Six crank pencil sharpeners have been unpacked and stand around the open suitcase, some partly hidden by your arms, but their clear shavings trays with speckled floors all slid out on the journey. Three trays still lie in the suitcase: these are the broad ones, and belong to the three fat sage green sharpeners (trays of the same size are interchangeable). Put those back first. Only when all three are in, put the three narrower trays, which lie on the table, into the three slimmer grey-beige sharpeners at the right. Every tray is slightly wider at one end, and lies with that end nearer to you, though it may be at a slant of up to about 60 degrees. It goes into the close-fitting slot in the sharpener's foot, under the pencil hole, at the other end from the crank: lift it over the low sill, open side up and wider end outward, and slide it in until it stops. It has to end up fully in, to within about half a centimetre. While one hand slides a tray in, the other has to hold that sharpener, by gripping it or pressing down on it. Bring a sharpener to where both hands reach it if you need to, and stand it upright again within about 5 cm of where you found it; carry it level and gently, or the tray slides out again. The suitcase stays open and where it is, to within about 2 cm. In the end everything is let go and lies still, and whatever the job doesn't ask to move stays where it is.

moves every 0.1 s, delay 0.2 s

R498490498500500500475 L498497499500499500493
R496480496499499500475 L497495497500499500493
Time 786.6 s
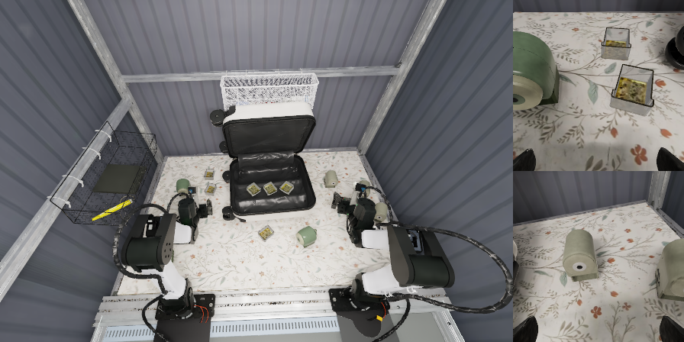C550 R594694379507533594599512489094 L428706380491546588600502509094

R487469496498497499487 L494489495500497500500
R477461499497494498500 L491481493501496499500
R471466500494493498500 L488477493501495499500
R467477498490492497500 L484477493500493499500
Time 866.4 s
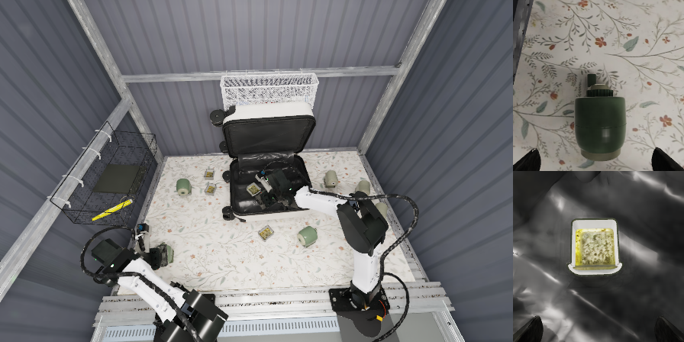C550 R504699383457575550577502563086 L404690313489585551598501518086

R490488508506498505500
R491488507506498504500
R492490507505498504500
R494492505504499503500
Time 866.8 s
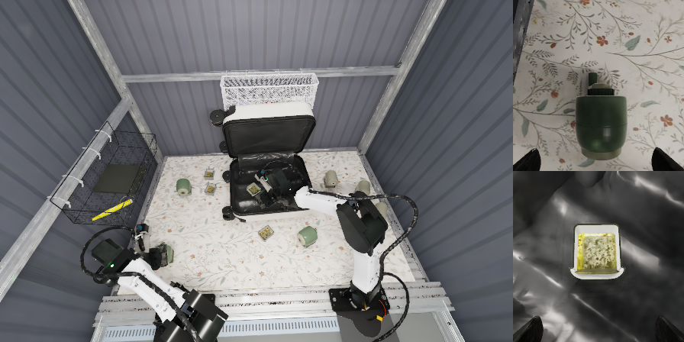C550 R503699384455574551577502564086 L404690313489586550598501519086

R496495503502499502500 L501498500
R498498502 L501498500
hold
hold
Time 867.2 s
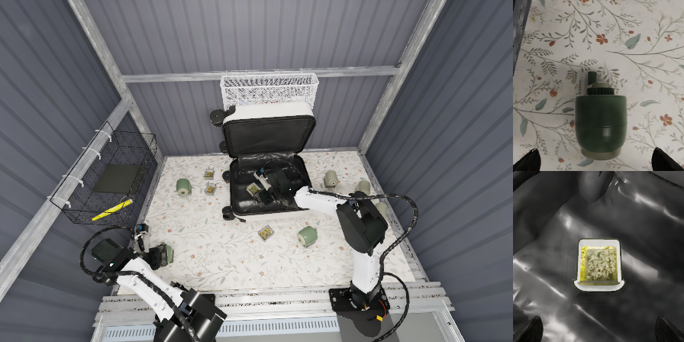C550 R502697385453571553576502565086 L404690313490586550598500519086

hold
R497507505500500500493 L501513504
R494514508500500500493 L502524507
R492517511500500500486 L503532508
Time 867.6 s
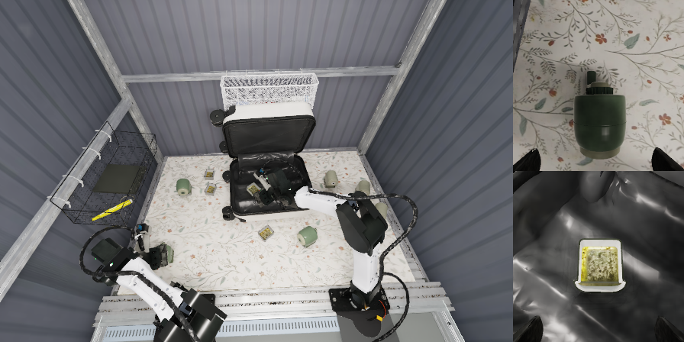C550 R501697385452570553575502566085 L404690313490586550598500519086

R493508510501500501489 L501527505
R492498512502500503493 L496521506501497501500
R491493512503500503500 L493518507502497502500
R491495512503500503500 L495521507
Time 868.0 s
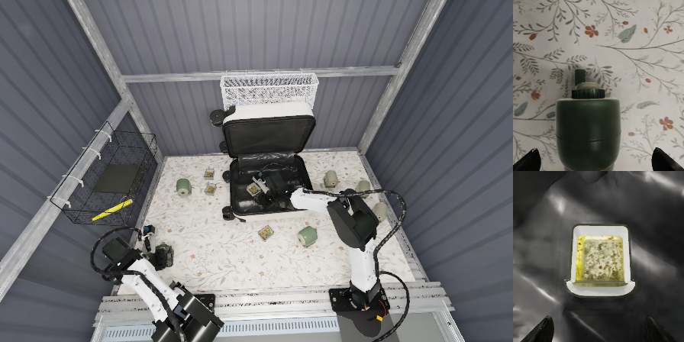C550 R501705386454573550575503566069 L406697315493587549598499518086

R492499510502500502500 L496520506
R494500509 L496516506
R494498509 L496514505
R495496508 L497515504
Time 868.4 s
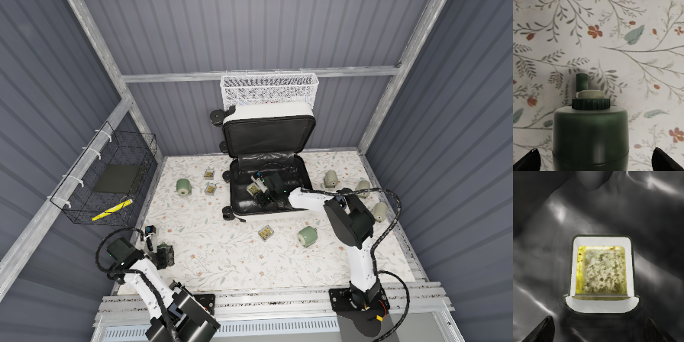C550 R499706388453572551575503566069 L406702317492587549598499519086

R495495508 L498515503
R495497508 L498515503
R496497507 L499512502
R497496505 L499509501
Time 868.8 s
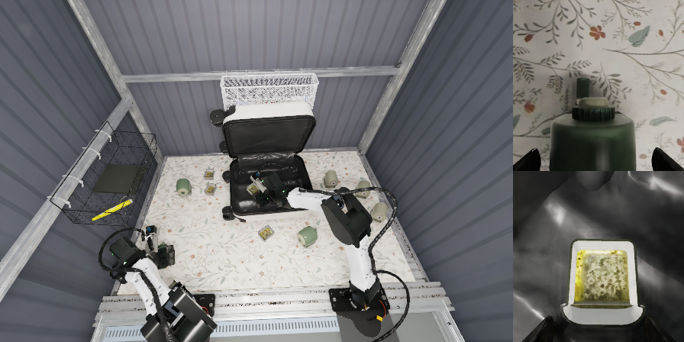C550 R497707389452571551575503566069 L405704318491586549598499519086

R499496504 L499508500
R499496504 L500508499
R499496504 L501508499
R499496504 L501508498
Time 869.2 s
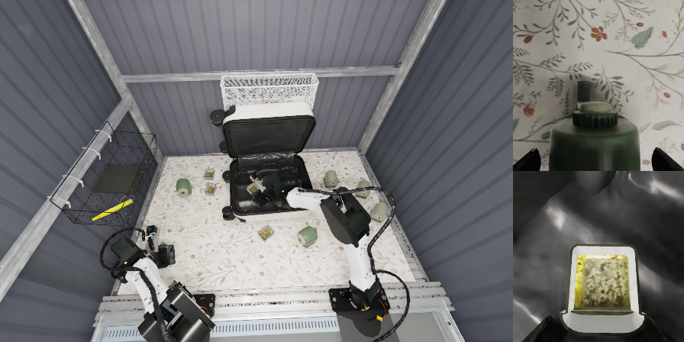C550 R497708390452571551575503566069 L404705319491586550598499520086

R500496503 L501506498
R500497502 L500503500
L499501500
hold
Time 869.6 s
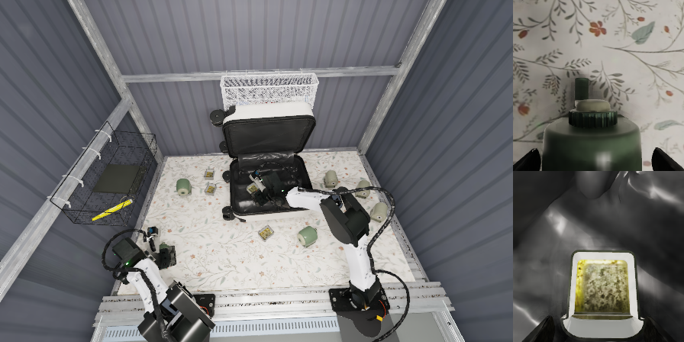C550 R496707390451570552575503566069 L405707318491586549598499520086

R501501499
R502502499
R502501499
hold
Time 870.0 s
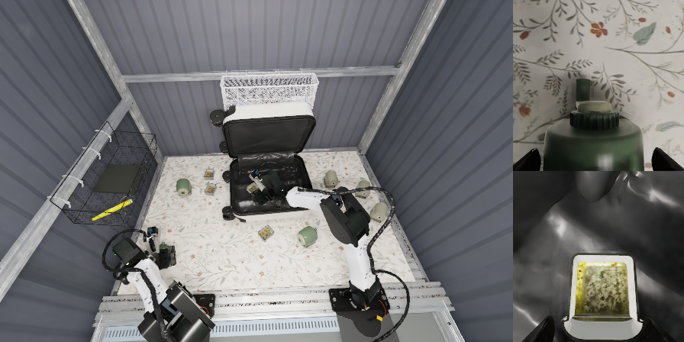C550 R496706391451570552575503566069 L405707318490586550598500520086

hold
R502501500500501500493 L500500500500500500493
R503500502500501500493 L499500500500500500493
R502500501501500500486 L499500500500500500486
R502500501500500500486 L499499500500500500486
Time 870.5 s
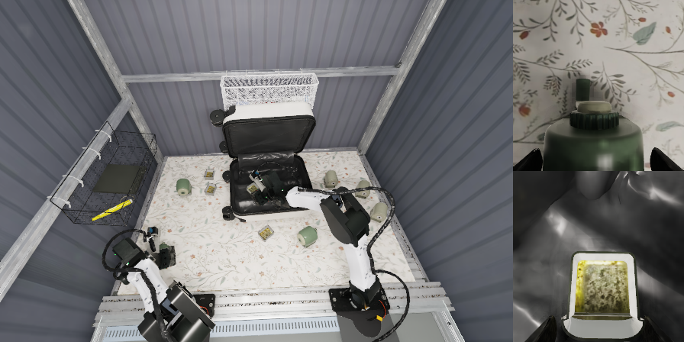C550 R496707390451570552575503566064 L405707318490586550598500520082

R502489500500500500486 L500496500500501500486
R502478499500500500486 L500493500500501500486
R500465493500498499493 L505491500500502500486
R499452488501496500493 L510489500500503500486
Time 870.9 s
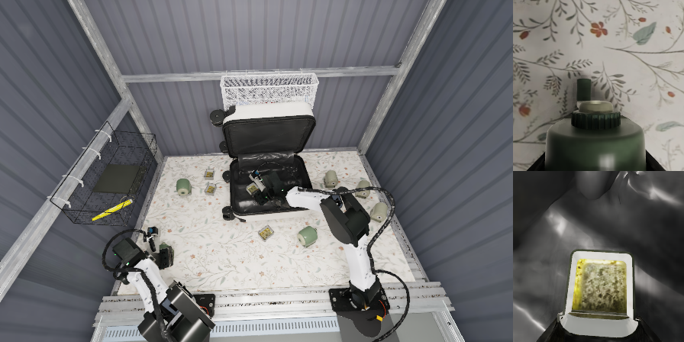C550 R496706390451570552575503566053 L405707318490586550598500520064

R497439485503495501493 L514489500499503499493
R497446489504496502490 L511489501500502500493
R494450483503494502490 L512491504501502500493
R492456475501492501490 L514493508501502501490
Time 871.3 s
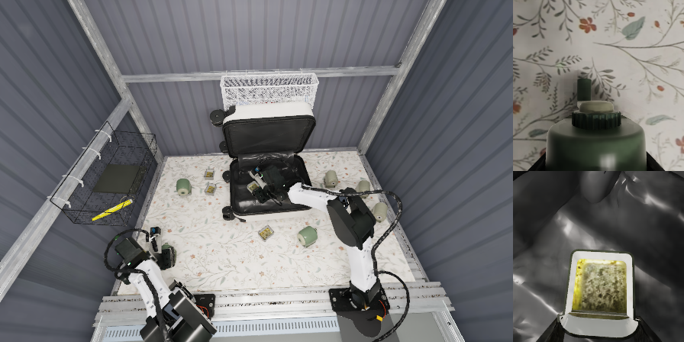C550 R498700389453573549574503567053 L407707318492587549598499518063

R492454468500490501490 L518495510501503500490
R492458475502492502490 L513496507
R492457472502491503490 L511498507501499499490
R492460467502490502490 L513497509501499500490
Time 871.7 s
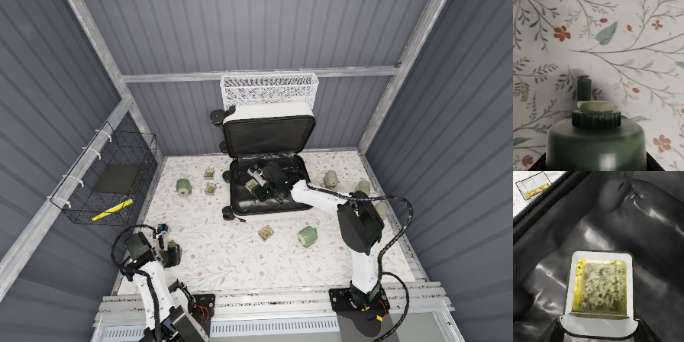C550 R497689383451573547571502571053 L413706320495587549599500511063

R490459459501489502490 L518496512501501500490
R491465467502491503490 L510495511
R492469464502490503490 L507493512503496501490
R494476461501490502490 L508490514504495502490
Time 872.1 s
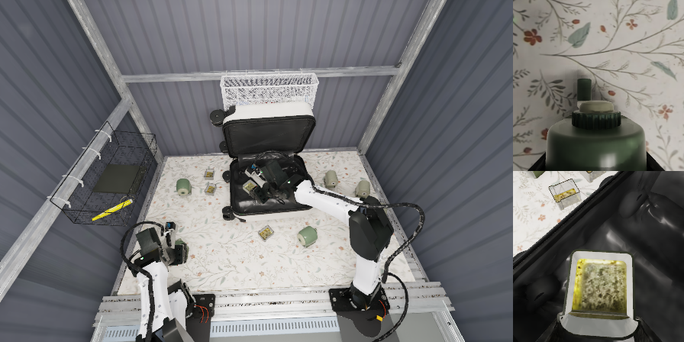C550 R495682376448573544566501575053 L419706322498588548600499507063

R494479452500488501490 L513488517504496502490
R496484461500491501490 L507489515504495501490
R496489460500491501490 L501491512505490501490
R496494458500491501490 L499491511506488502490
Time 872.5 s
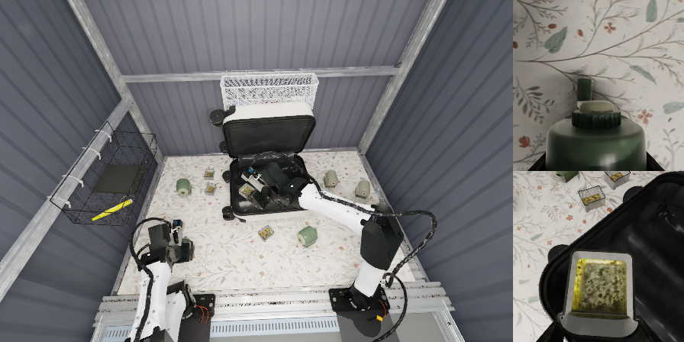C550 R492674365443572540558501581053 L425706324499589546600499504063

R495497450500489501490 L502493510505488502490
R496494462501491502490 L501495509505490501490
R496495464501491502490 L497498507504491501490
R495499463502491503490 L494501507505492501490
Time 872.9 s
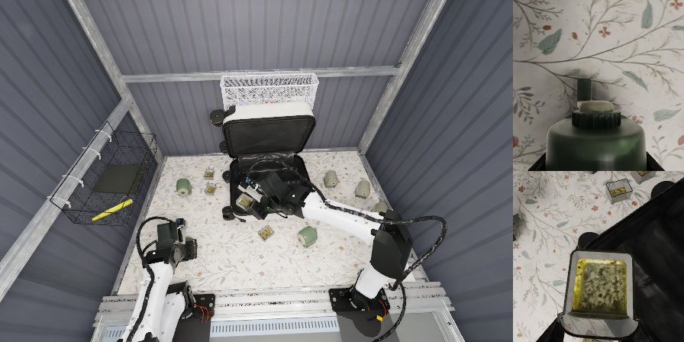C550 R491674353440573534551501586053 L428706325496589546599499510063

R493504454501490502490 L494503506505494502490
R493499465502492503490 L496502505504496502490
R492498470503493505490 L497501503502497501490
R492501471503494505490 L498500502
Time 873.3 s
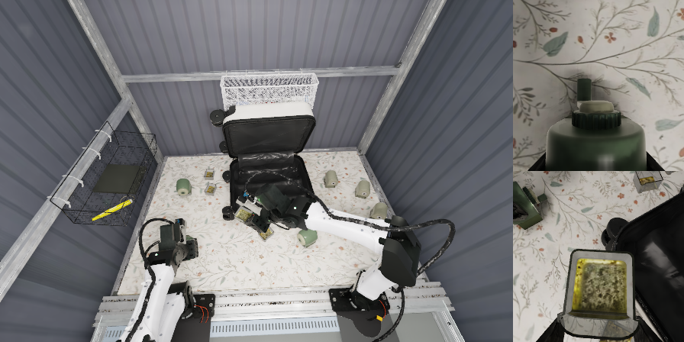C550 R490677341439574528543501590053 L427707326493587549599499516063

R492508462503492505490 L498500501
R492502471502494505490 L498500501
R492503474502495505490 L498500501
R491505475503496506490 L498501501
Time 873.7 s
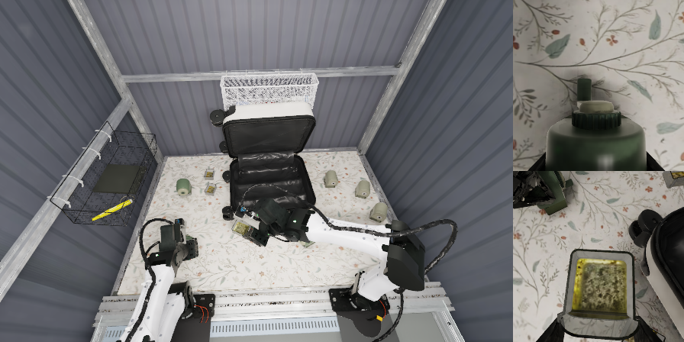C550 R488682330437575523535501594053 L427707326492586550599499517063

R491513467502494506490 L498500501
R492508474502496505490
R491507479502497506490
R488508479502497507490
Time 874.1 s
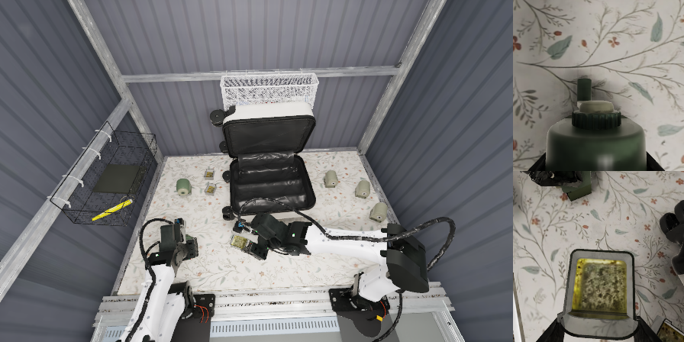C550 R487688321436575518528500596053 L427707327492586550598499518063

R488519472501495505490
R491514478501496504490
R489518481501497504490
R488521483501498504490
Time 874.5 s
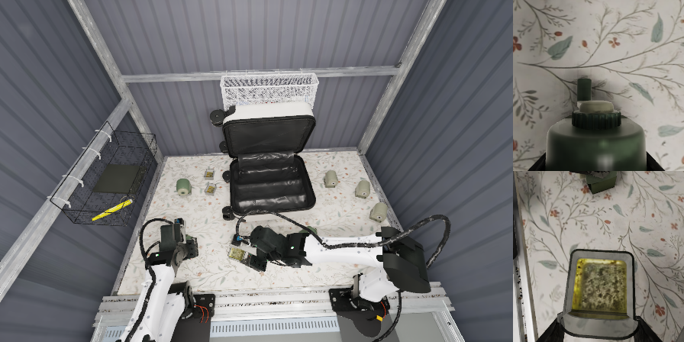C550 R485693313434573515522500598053 L426707327492586550598499518063

R488525481500497503490
R489524482500497503490
R491512489500499504490
R490508493501500504490
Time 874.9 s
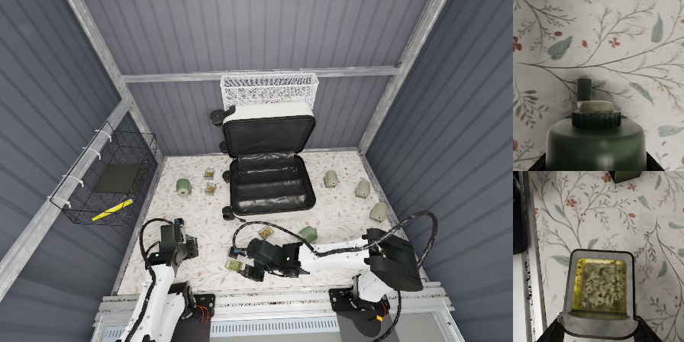C550 R483701307433574512517500598053 L426707327492586550598499518063

R490506494501500504490
R490509494500500503490
R492509494
R492507495500500503490
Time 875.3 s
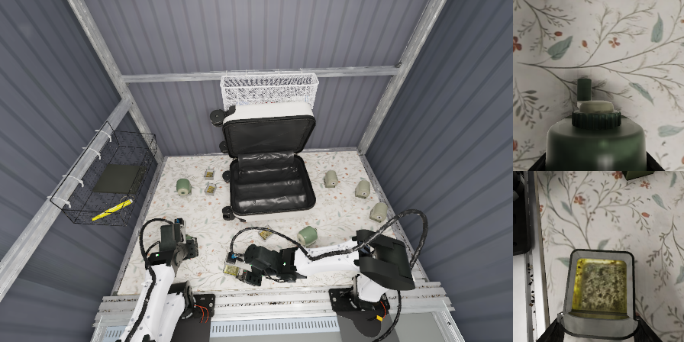C550 R480705304432573511516499599053 L426707327492586550598499518063

R492506495
R492506495500499503490
R493506495
R494504496
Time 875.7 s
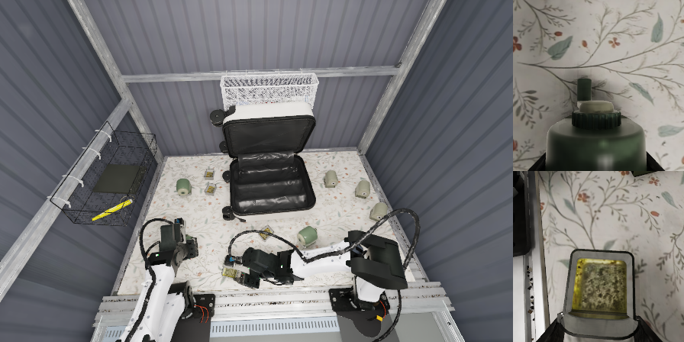C550 R479708303432573511515499599053 L426707327492586550598499518063

R495500496
R496498496
R496498497
R497498496
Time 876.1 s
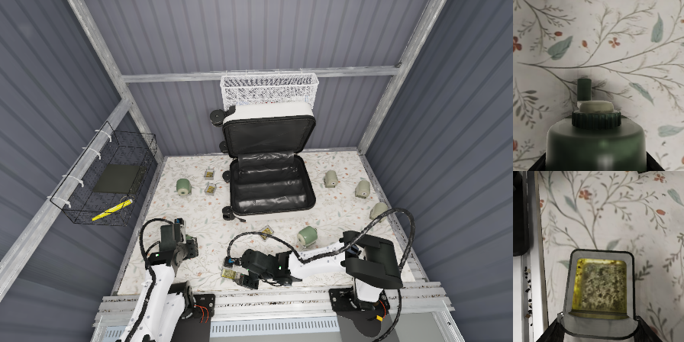C550 R478709303432573511515499599053 L426707327492586550598499518063

R497498496
R498499497
hold
R501502500
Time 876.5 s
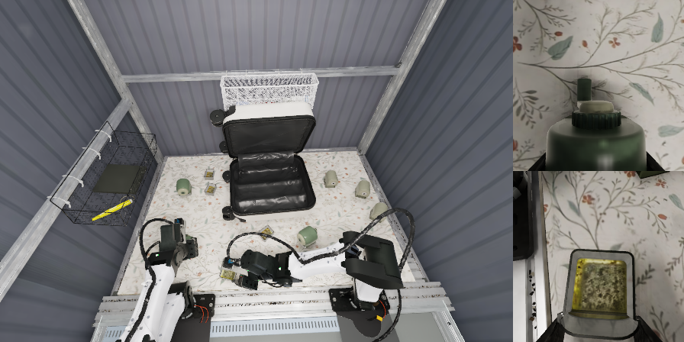C550 R477709302431572510514499599053 L426707327491586550598499518063

R502503500
R502503500
R502502500
hold
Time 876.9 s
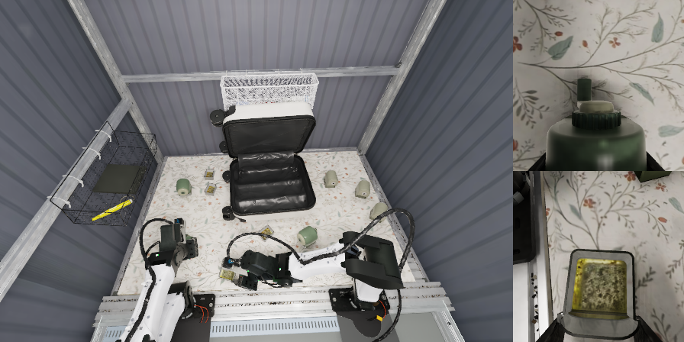C550 R477708302430571510515500599053 L426707327491586550598499518063

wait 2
L500500500500500500515
L500500500500500500515
L500500500494500499511
L501500501488500498500
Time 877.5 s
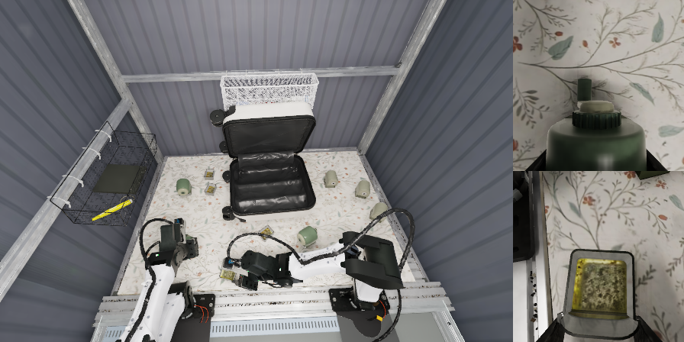C550 R477709302430571510515500599053 L426707327491586550598499518071

L501498502482500497500
L500491506481500497500
L500490505481500497500
L500492501479500496500
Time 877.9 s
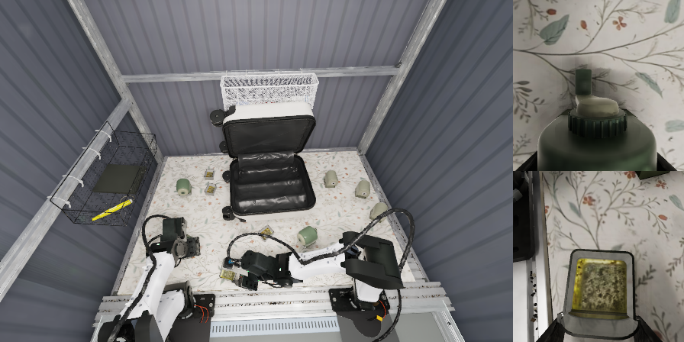C550 R477709302430571510515500599053 L426709326493593536598500519076

L501493498477500496500
L502494496476500496500
L502494494475500495500
L503494491474500495500
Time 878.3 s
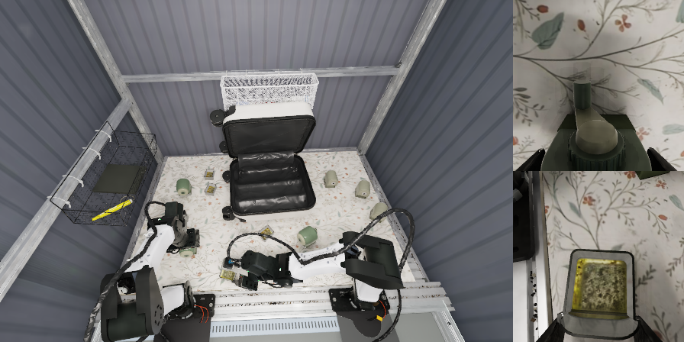C550 R477709302430571510515500599053 L426708329496598517598501519076

L503494490473500495500
L503493489472500495500
L503492487472500494500
L503491485471500494500
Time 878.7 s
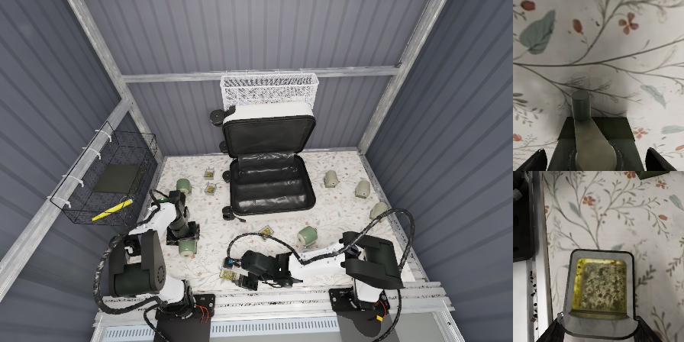C550 R477709302430571510515500599053 L426708331500600491598502518076

L504490484472500494500
L504489483472499494500
L504489482479499495500
L504488481485499496500
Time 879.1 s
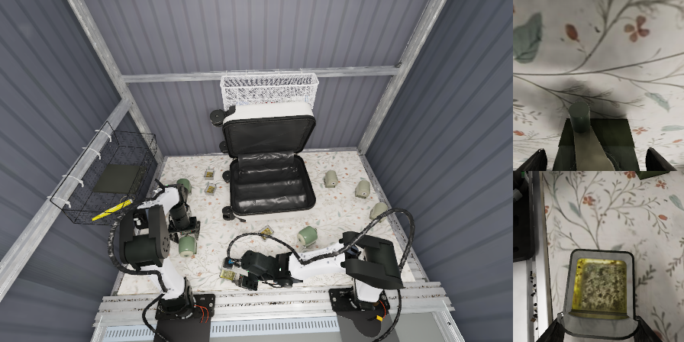C550 R477709302430571510515500599053 L425708333503595469598502518076

L504488481489499497500
L504489484491499497500
L503490486492499497500
L503490487493499497500
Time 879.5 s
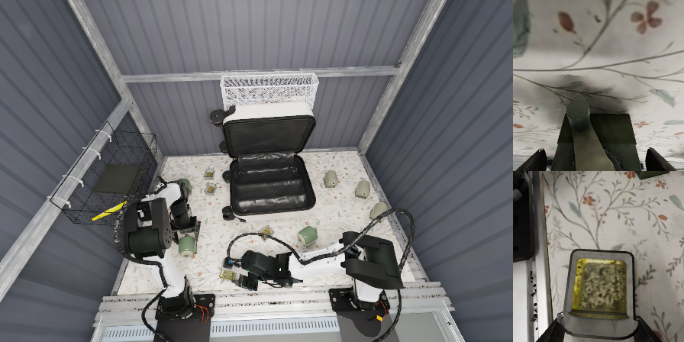C550 R477709302430571510515500599053 L425708331505592460598503517076

L503491489494499498500
L503493491495500498500
L502496493496500498500
L502498496
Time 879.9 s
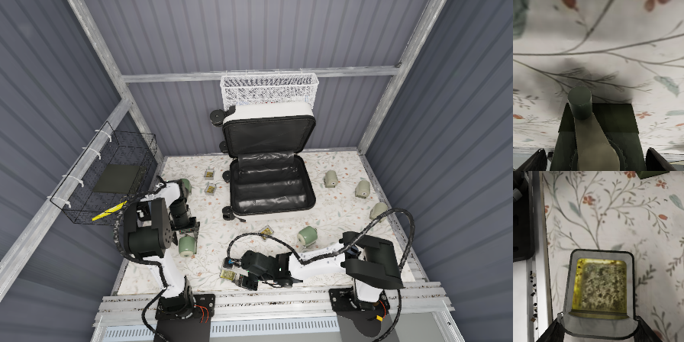C550 R477709302430571510515500599053 L425707330505590457598502518076

L501499498
hold
hold
hold
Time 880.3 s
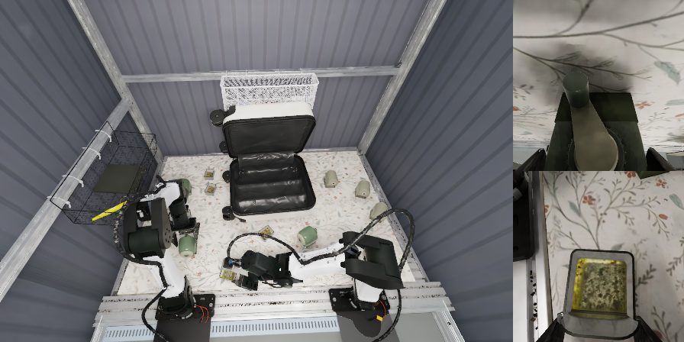C550 R477709302430571510515500599053 L426705328507589454598501518076

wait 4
L500501500500500501493
L500501501500500501493
L500501501501500501486
L500501501501500501486
L503490499501498500486
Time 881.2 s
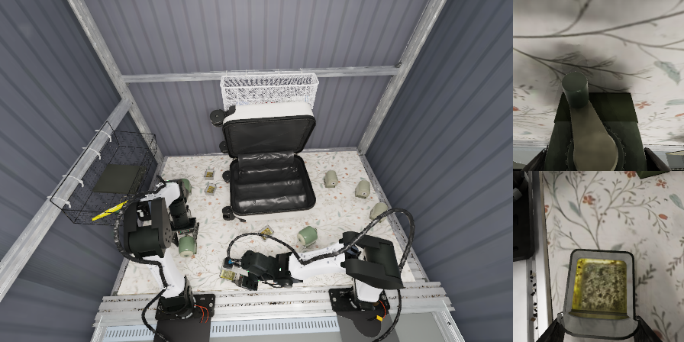C550 R477709302430571510515500599053 L426705328507588454598501518068

L507479498501496500486
L519470494501488500493
L530463488500481500493
L537465482499475499493
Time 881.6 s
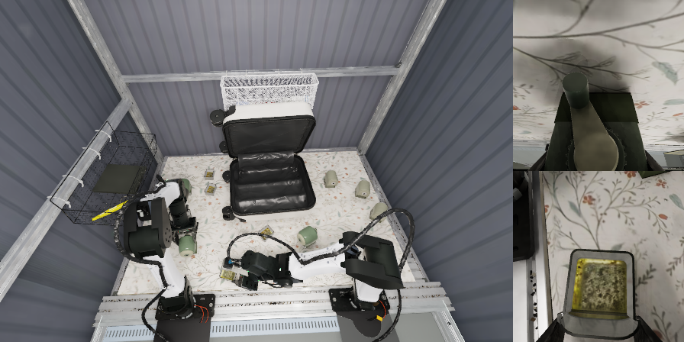C550 R477709302430571510515500599053 L427704329508589454598501520063

L537471480498472499490
L533479479497470498490
L531485476496470498490
L527489476495470498490
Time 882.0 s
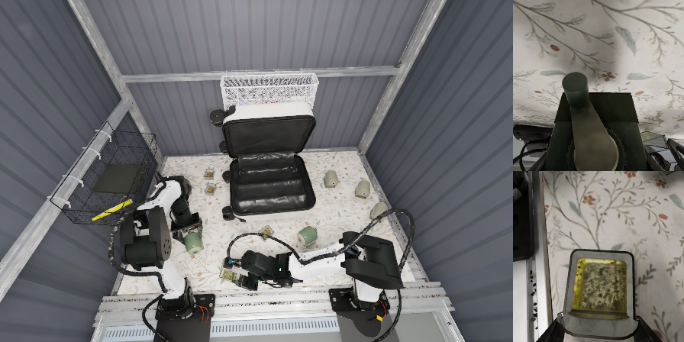C550 R477709302430571510515500599053 L435696327517590460592500539063

L525490477496470498490
L521493480497469498490
L519496482499470498490
L515499484500470498490
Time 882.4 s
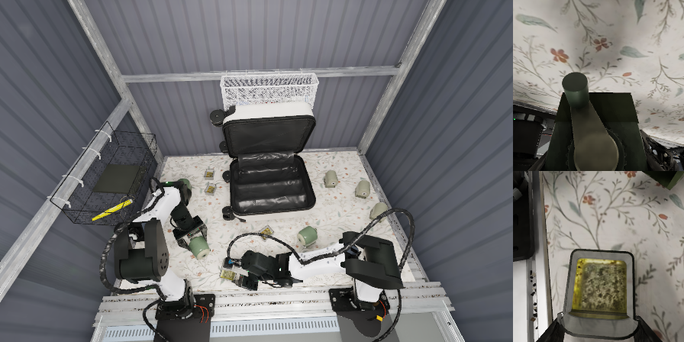C550 R477709302430571510515500599053 L442694322526589463580501560063

L512501486500470498490
L507503486500469498490
L504506487501469498490
L502508487501472498490
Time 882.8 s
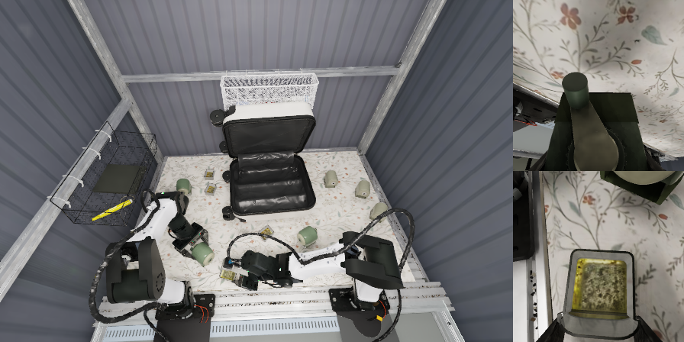C550 R477709302430571510515500599053 L446693315536589472558502581063

L501508490501476498490
L501507493501480498490
L502505496501486497490
L504505497502489497490
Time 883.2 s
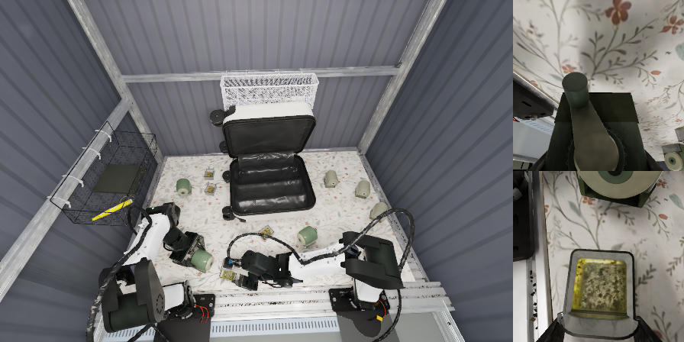C550 R477709302430571510515500599053 L445695310541589481537503593063

L506505497502490497490
L507506496502490498490
L507505495502490498490
L507505496502491497490
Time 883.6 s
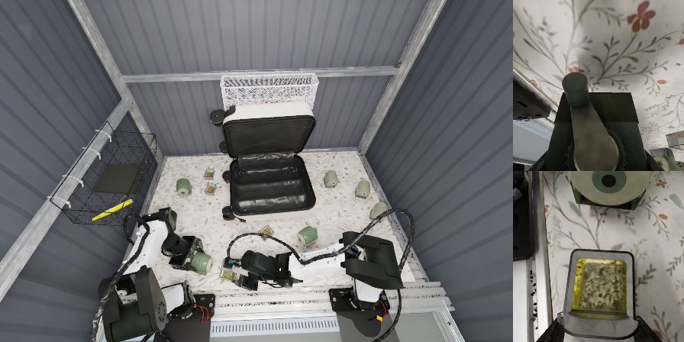C550 R477709302430571510515500599053 L445697308543589486525503597063

L506504498501493497490
L505502500501495497490
L504501502502496497490
L504501502502497497490
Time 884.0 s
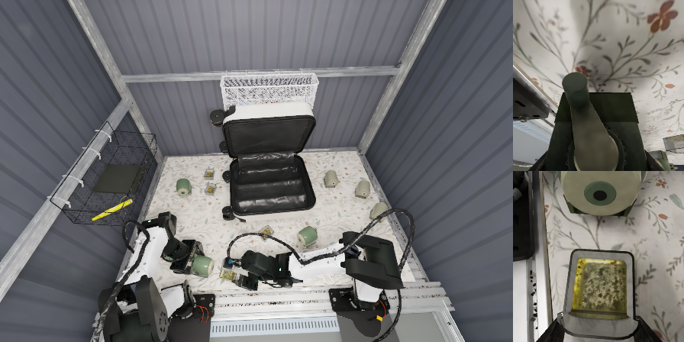C550 R477709302430571510515500599053 L446699306544589489519503598063

L504501501502497497490
L505501501502498497490
L504500501501498498490
L503499502
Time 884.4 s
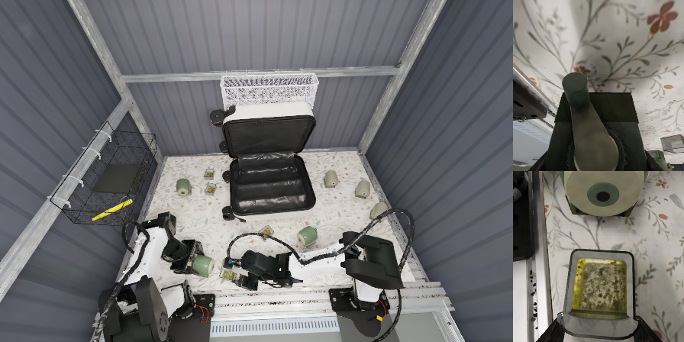C550 R477709302430571510515500599053 L446699306545589490517502598063

L501500501
hold
hold
hold
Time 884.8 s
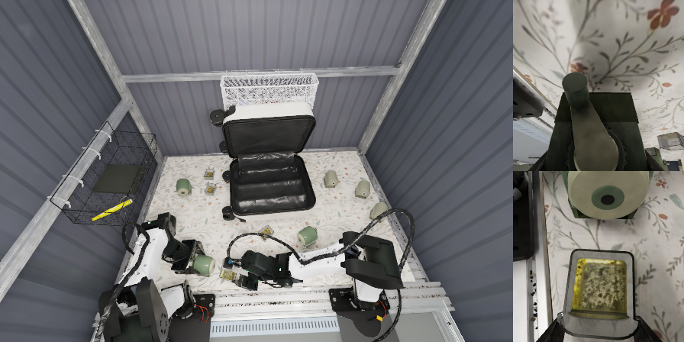C550 R477709302430571510515500599053 L447699307546588492515501599063

R496504501501500501490 L500500501501503500490
R493508502501500503490 L500500502502506500490
R488507503501500504490 L500500502502506500490
R485505504501500504490 L500500502501505500490
R484500504501500504490 L500500502501504500490
R482494505501500504490 L500499502501503500490
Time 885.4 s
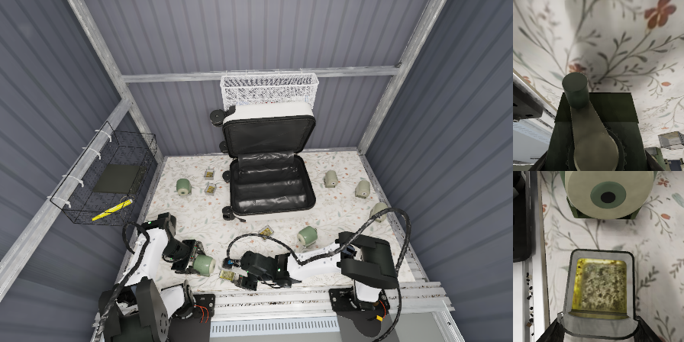C550 R476711302430571511515500599053 L447699307546588492517500599063

R479490505501500505490 L499499502
R479489505501500505490 L499499502
R481493505501500505490
R484495505501500504490 L499499502
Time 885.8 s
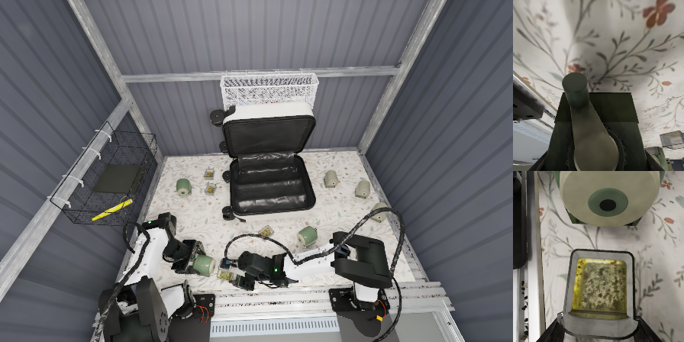C550 R474712303430570511515500599053 L447699307546588491518500598063

R486495504501500504490 L499499502
R488493504501500504490 L499498502
R489492504501500504490 L499498502
R489492504501500504490 L499499502
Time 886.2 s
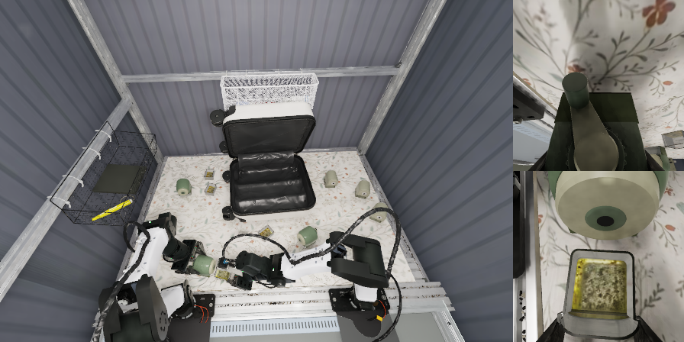C550 R472712303429570511515500599053 L447699307547588491520500598063

R489492504501500504490
R491494503501500503490
R495497501
R498500501
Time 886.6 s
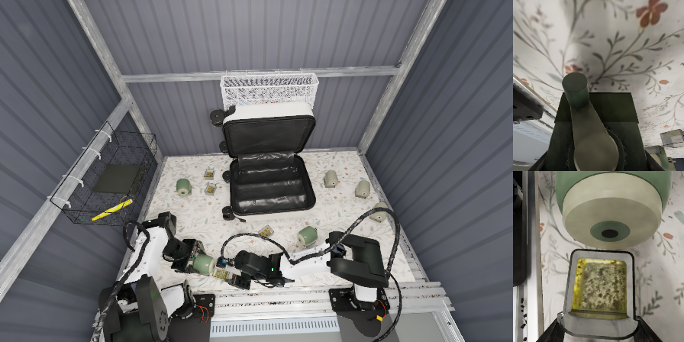C550 R470710303427568511515500599053 L446699307546588491520499598063

hold
hold
hold
R499496499 L500500499
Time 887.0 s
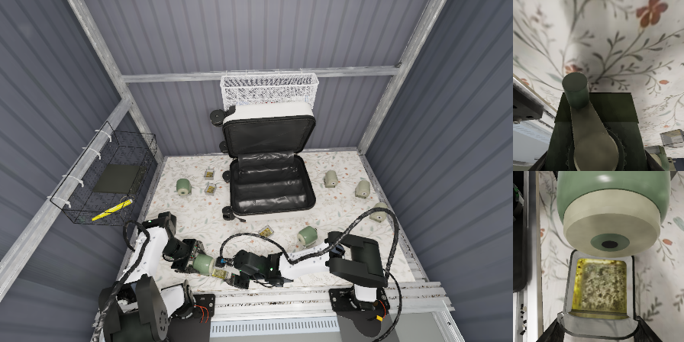C550 R469710303427567511514499599053 L446699307546588491520499598063

R499494500
R500491500 L500500498
R502491500 L500500498
R504490499 L500500497499501500490
R504488500 L500500497
